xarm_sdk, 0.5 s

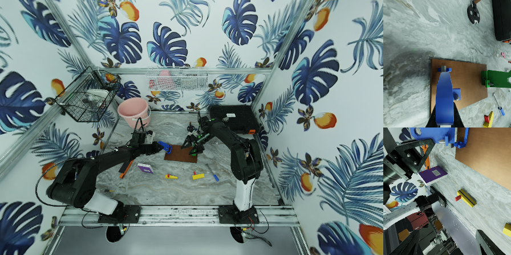R 301 -36 156, -31 77 -56, -5 -60 -80, 72. L 360 136 78, 45 -57 -69, -5 -79 62, 13. Camera -56 -61 808, 63 0 -78, 0 -100 0
right.set_servo_cartesian([301.2, -36.2, 155.6, -124.9, 13.1, 12.8])
right.set_gripper_position(650)
left.set_servo_cartesian([359.7, 136.4, 77.9, 138.1, -22.6, 15.3])
left.set_gripper_position(114)

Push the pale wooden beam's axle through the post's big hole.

right.set_servo_cartesian([301.2, -36.3, 155.6, -124.9, 13.1, 12.8])
right.set_gripper_position(660)
left.set_servo_cartesian([356.7, 129.0, 79.5, 135.1, -22.2, 14.8])
left.set_gripper_position(0)
